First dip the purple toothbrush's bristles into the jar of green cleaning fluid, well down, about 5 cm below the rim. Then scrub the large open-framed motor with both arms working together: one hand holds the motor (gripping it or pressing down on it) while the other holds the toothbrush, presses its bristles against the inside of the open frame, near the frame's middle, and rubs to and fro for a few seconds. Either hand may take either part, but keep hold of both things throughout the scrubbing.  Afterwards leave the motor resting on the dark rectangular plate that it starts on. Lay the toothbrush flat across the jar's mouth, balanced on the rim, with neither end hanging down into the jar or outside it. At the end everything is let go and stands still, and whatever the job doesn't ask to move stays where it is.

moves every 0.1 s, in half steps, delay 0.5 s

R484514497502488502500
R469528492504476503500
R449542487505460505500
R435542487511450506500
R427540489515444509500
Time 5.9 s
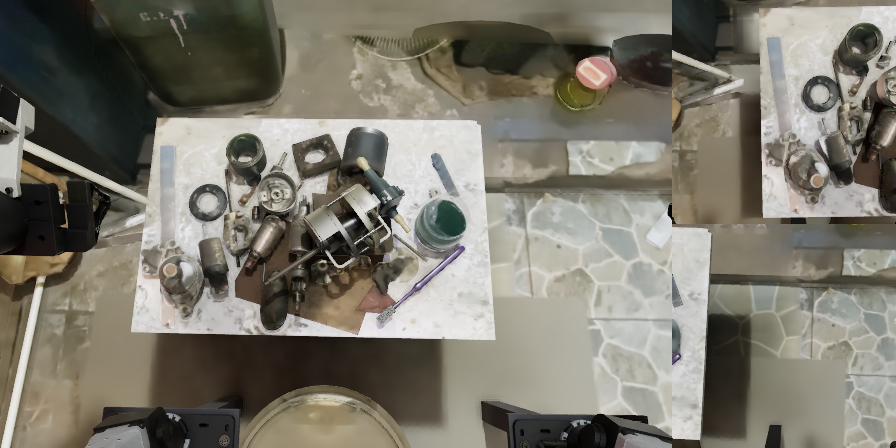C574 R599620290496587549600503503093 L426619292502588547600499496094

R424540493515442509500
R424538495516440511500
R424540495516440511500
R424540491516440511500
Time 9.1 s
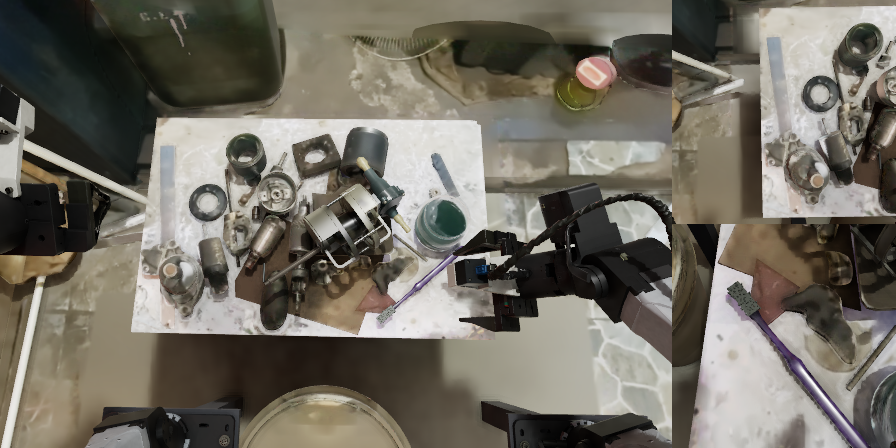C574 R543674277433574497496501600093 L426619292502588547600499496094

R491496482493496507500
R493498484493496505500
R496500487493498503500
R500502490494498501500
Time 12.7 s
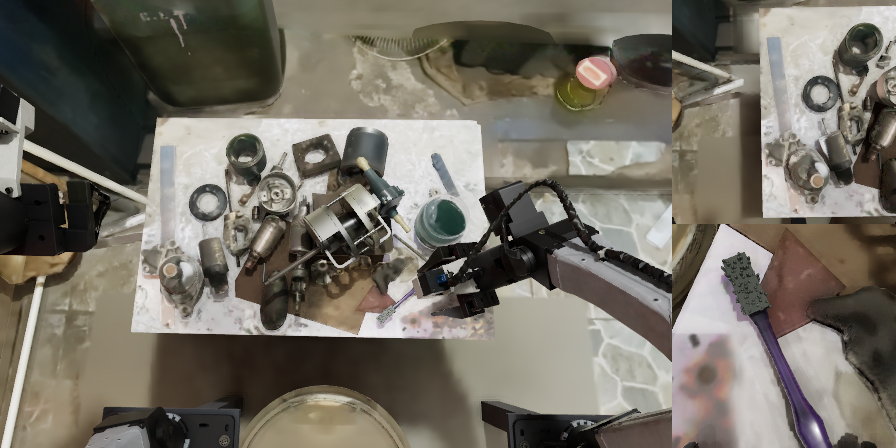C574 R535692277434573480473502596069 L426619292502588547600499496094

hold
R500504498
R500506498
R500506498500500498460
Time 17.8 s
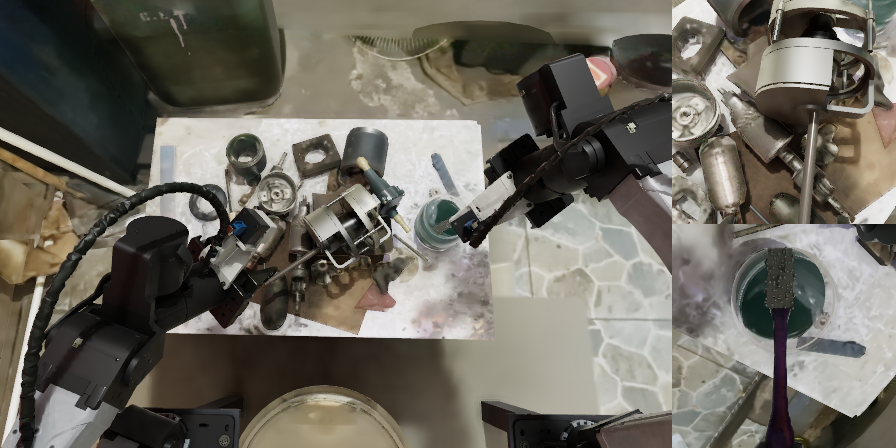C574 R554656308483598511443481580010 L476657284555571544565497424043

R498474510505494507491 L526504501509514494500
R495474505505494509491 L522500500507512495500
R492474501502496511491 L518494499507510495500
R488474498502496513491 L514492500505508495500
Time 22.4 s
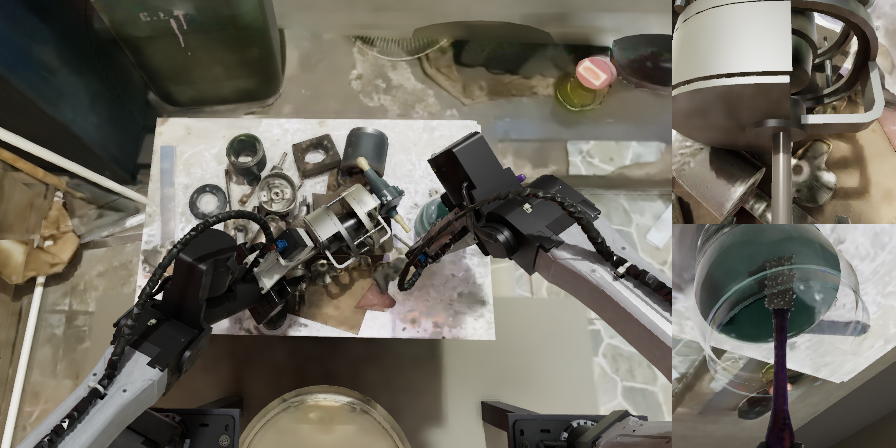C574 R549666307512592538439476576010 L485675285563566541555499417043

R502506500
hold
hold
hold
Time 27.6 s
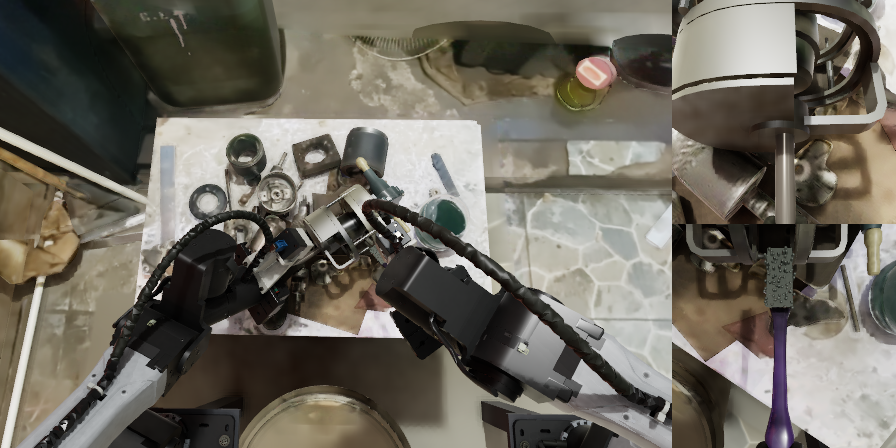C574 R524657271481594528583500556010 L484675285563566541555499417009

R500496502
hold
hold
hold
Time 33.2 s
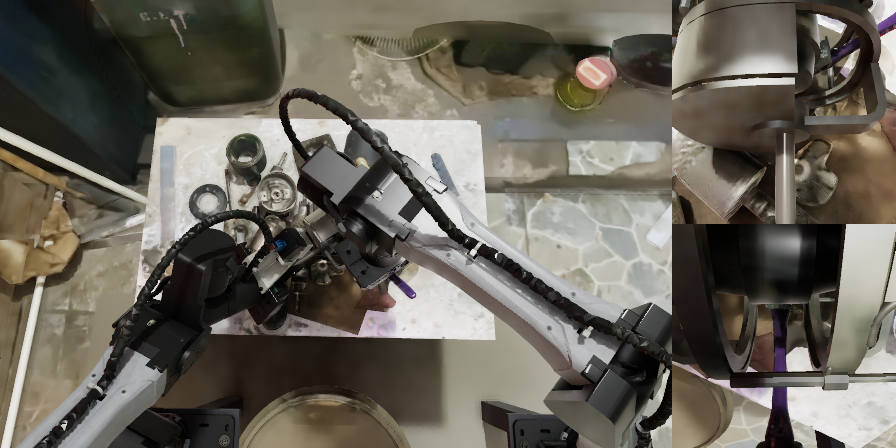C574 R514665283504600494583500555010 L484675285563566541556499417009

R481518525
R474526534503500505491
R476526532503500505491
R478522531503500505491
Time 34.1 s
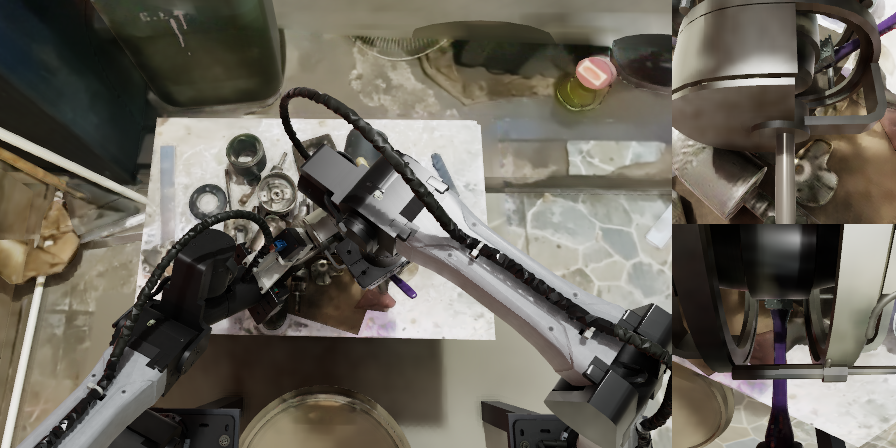C574 R514664283503600494583500555010 L484675285563566541556499417009

R505476493503500505491
R500484498
R498490500503500505491
R498490502503500505491
R497492504
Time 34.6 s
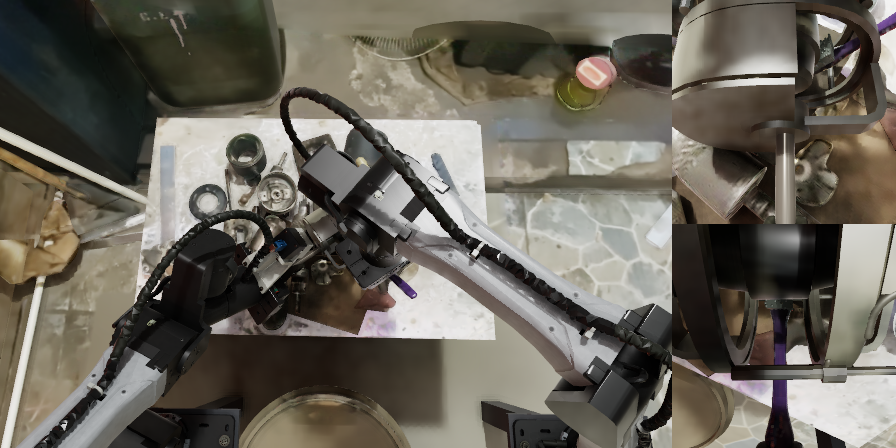C574 R515664282503600494583500555010 L484675285563566541556499417009

R495494505
R493498505
R493498505
R493498505
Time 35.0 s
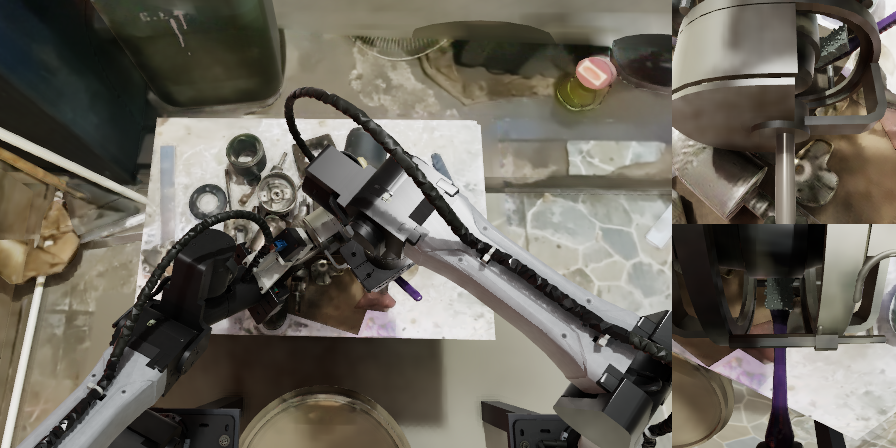C574 R516662281503600494583501555010 L484675285563566541556499417009

R493498505
R493498505
R493498505
R493498505
R503496492
R512494480
R523482463505500505491
R533472453506502503491
R541474438508502503491
R558488423506502499491
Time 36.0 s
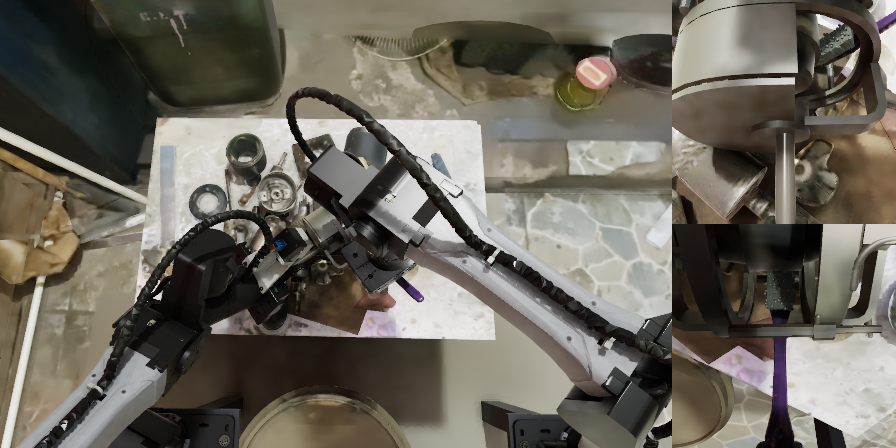C574 R516661281503600495583501555010 L484675285563566541556499417009

R554510436498502489491
R555516463505504493491 L500500500500500500537
R559524486513504496491 L500500500500500500537
R574530497518504499491 L494482499500498500525
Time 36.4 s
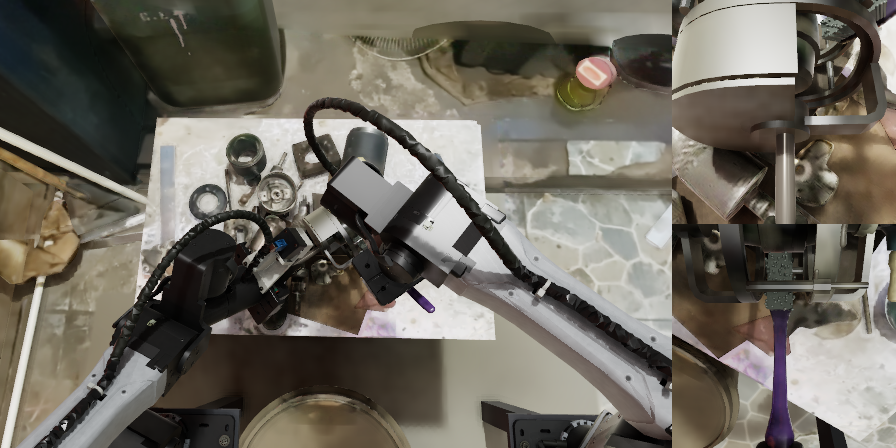C574 R517655278493600503583504556010 L484675285563566541556499417009

R569518512523502506491 L486466500
R559520533525502506491 L475440494
R554530542524502504491 L466426488
R541540534516500499491 L462440483
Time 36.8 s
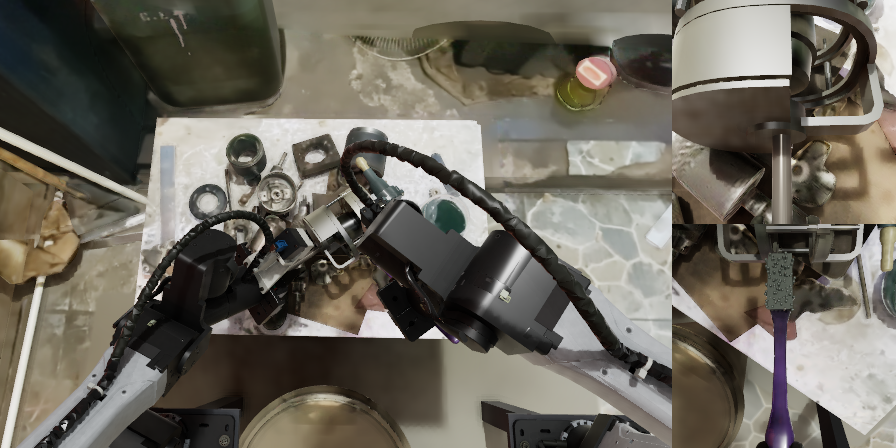C574 R523651271483597515582505556010 L485675285564566540554498416044

R537548545514500498491 L450454471493498507500
R535552557516502501491 L442466461488498508500
R535554557513502498491 L444470462489498506500
R528558562511502498491 L450470461491500506500
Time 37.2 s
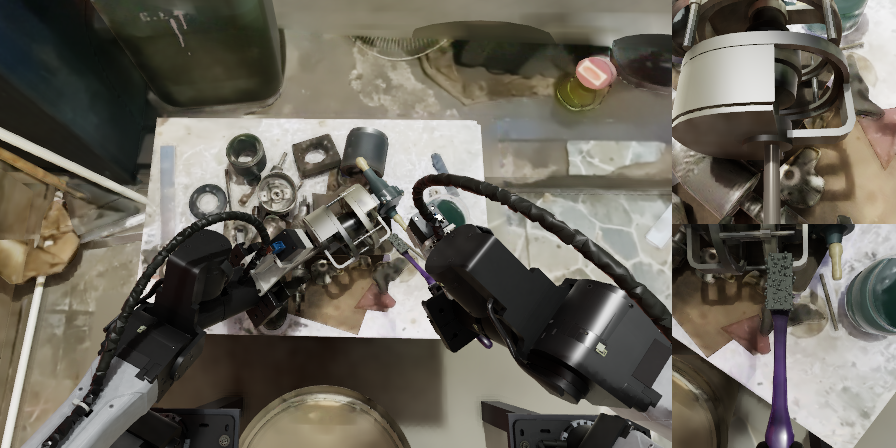C574 R532648275472590534584506555010 L484666284565563542554500416044

R518556562508500499491 L458478462491500506500
R514562557504500499491 L461484467489500506500
R509562542499498496491 L466488472491500505500
R504566533495496495491 L477498480491500505500
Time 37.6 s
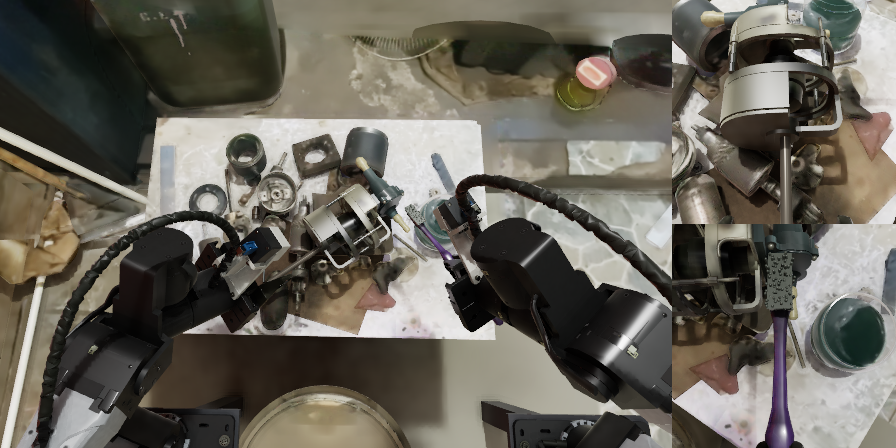C574 R537650282468583546585504552010 L479657282565562544555501417044

R506568525491496494491 L486504485493500503500
R509568518489496494491 L492504490493498503500
R508568512487496494491 L490502496
R507568505485496491491 L490500498
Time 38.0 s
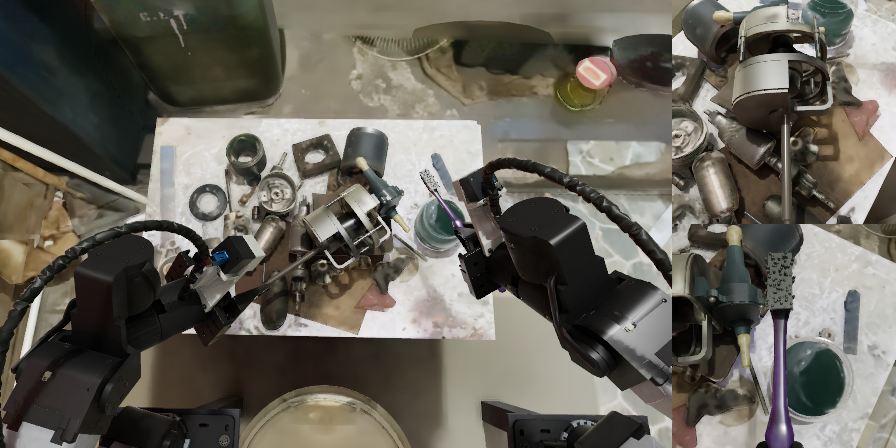C574 R540652294466575557587502549010 L473651278564563543555501416044

R508570503483496491491 L490500500
R508572501481498491491 L492500501
R510574500481498491491 L494500501
R509574497481498491491 L496500501
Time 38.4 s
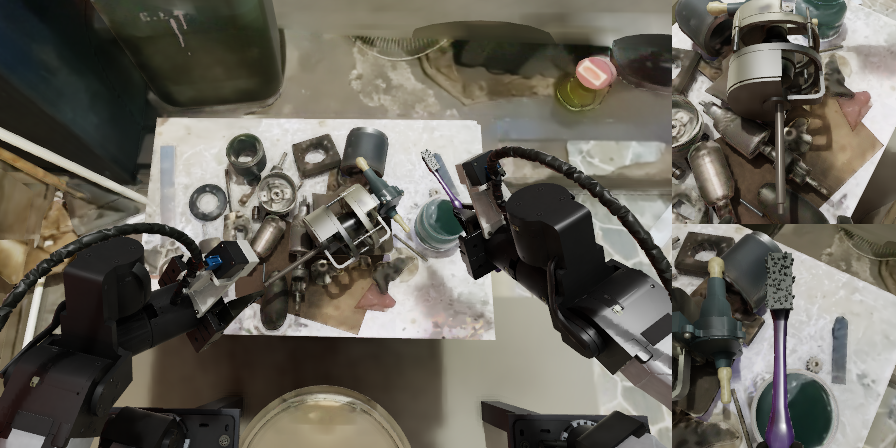C574 R540653300465570562588501548010 L472651276565565541554499416044

R510572492479496490491 L496500501
R508570487477496490491
R507570485477496490491
R507572483476496488491
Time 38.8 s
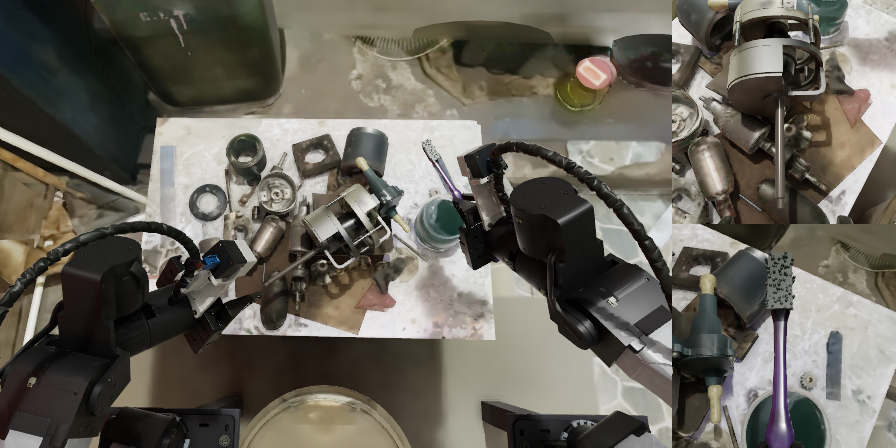C574 R540654304464567565588501548010 L471651275564565540555498416044

R507572481476496488491
R509574481476496488491
R510564479478498488491
R509544481483498491491
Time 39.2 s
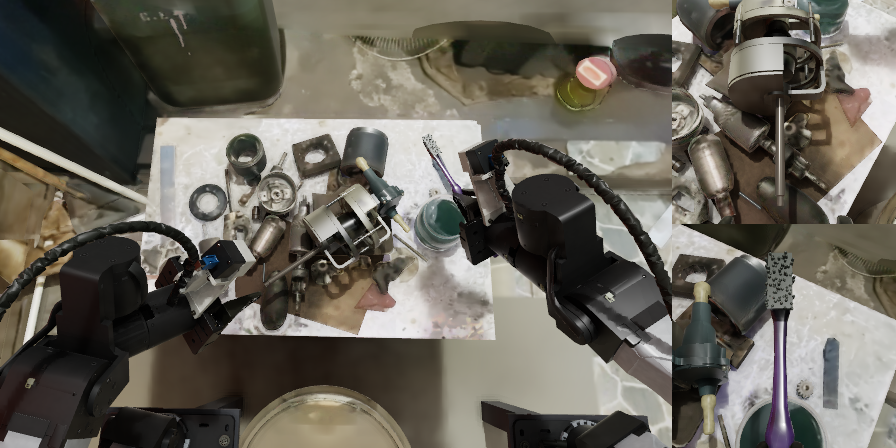C574 R541654305463565566588501548010 L471651275564566540555498417044

R504520487491498494491
R503508494
R500504498
hold
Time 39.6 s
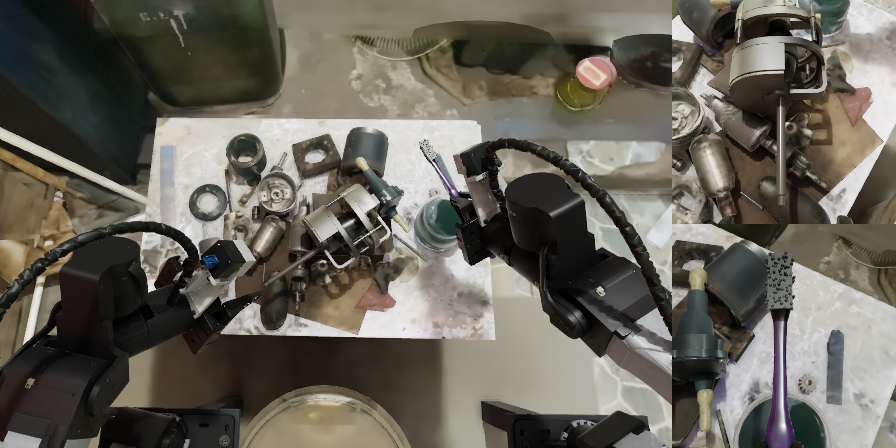C574 R541660305465570562587502548010 L471651275563566541555498417044

hold
hold
hold
hold
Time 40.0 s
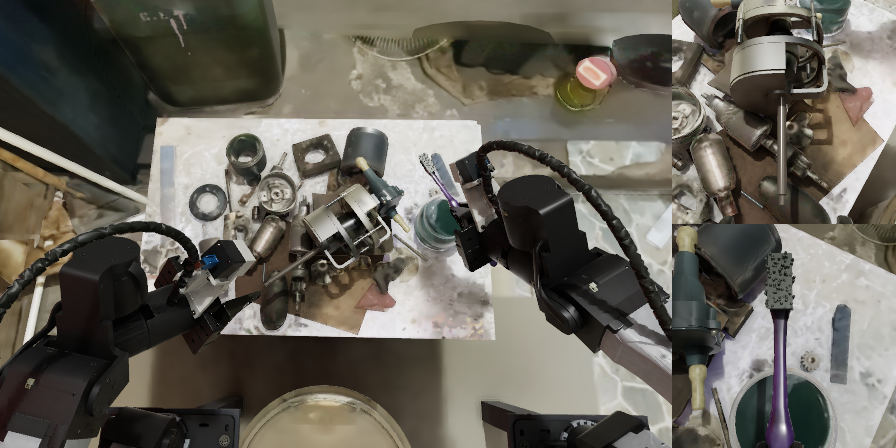C574 R542663303466574558587502549010 L471651275563566541555498417044

R499516504504502503491
R497528506506502503491
R497536508507502505491
R494516513507502505491
R491504517511502508491
R491498519513502508491
R491504515511502506491
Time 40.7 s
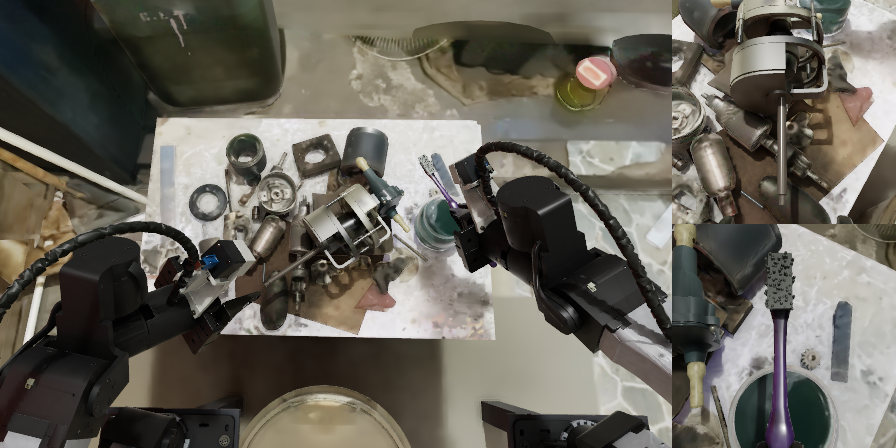C574 R542665303466574558587502549010 L471651275563566541555499417044

R494508513509502506491
R494500513509502506491
R494500513507502505491
R494500513507502505491
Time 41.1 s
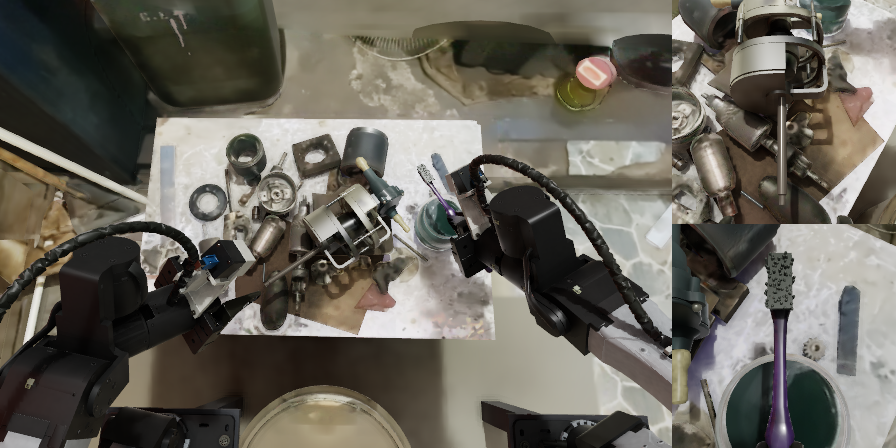C574 R542670302466574558587502549010 L471651275563566541555499417044

R494504511505502505491
R497502508506502503491
R499502506
hold
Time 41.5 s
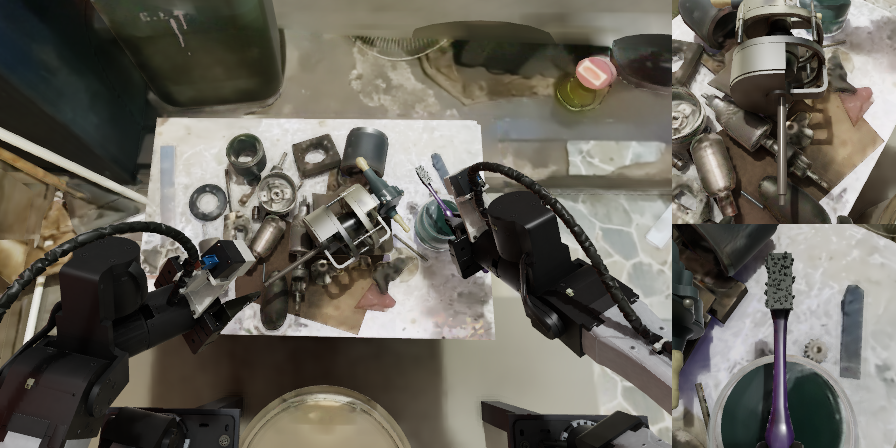C574 R542673303465573559587502549010 L471651275563566541555499417044

hold
hold
hold
hold
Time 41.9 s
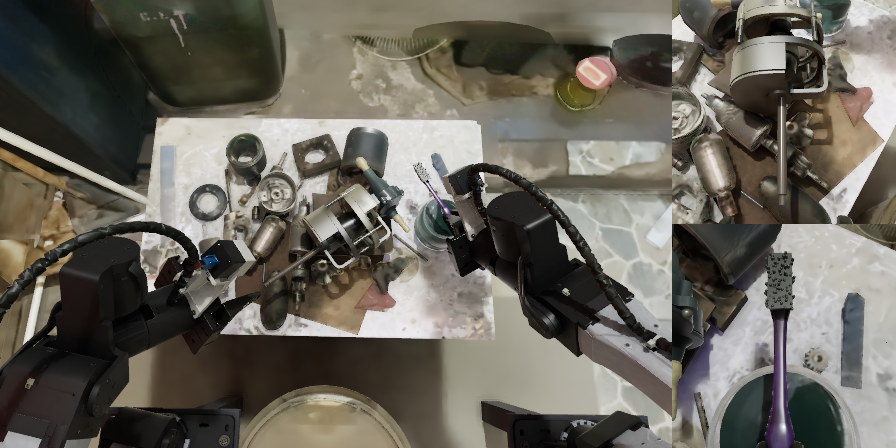C574 R541673304464571561587502549010 L471651275563566541555499417044

hold
hold
hold
R500500500500500500525
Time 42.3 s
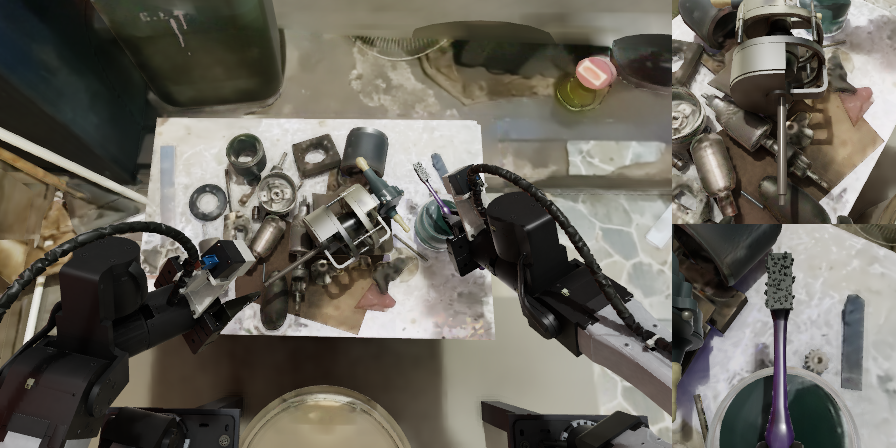C574 R541673304464571561587502549010 L471651275563566541555499417044

R500500500500500500525
R500500500500500500519
hold
hold
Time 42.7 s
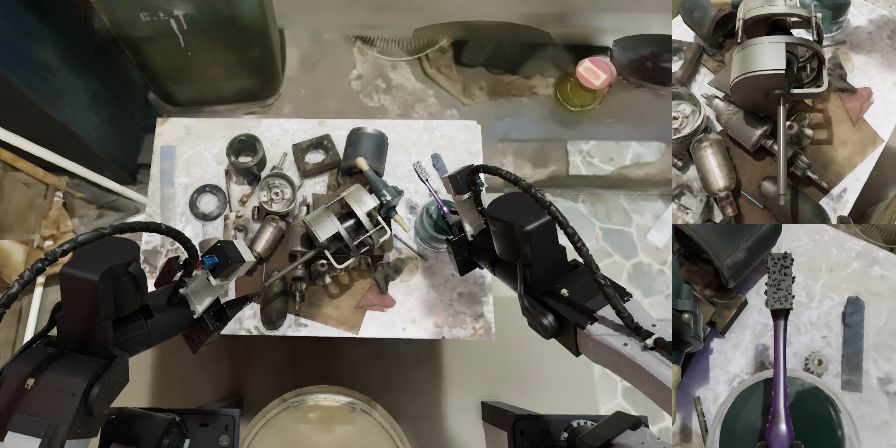C574 R541674304464570561587502549010 L471651275563566541555499417044

hold
R500476498
R503456494
R506420487496500499500
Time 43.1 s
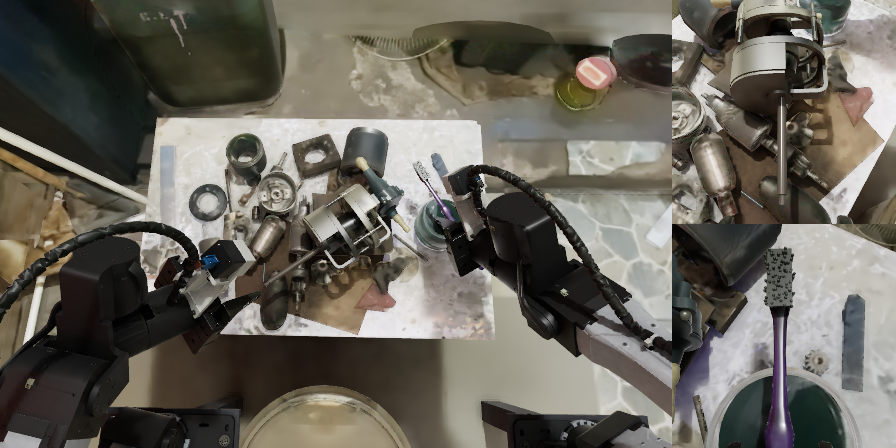C574 R541674304464571561587502549034 L471651275563566541555499417044

R507384485496500499500
R512370478489500494500
R521382461478500488500
R529412448467500482500
R533432439463500479500
R530466444469500482500
R524496457476500488500
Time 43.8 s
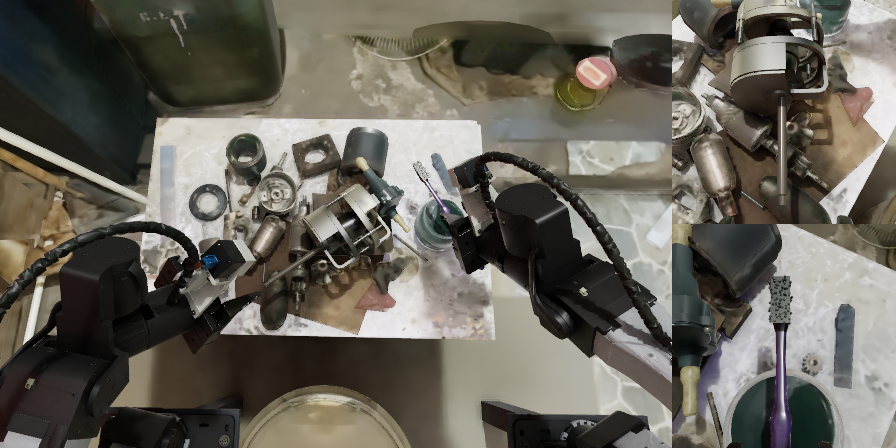C574 R541659304464570561587502549034 L471651275563566541555499417044

R518518467481498491500
R510512477487498494500
R506502487492498497500
R504500490
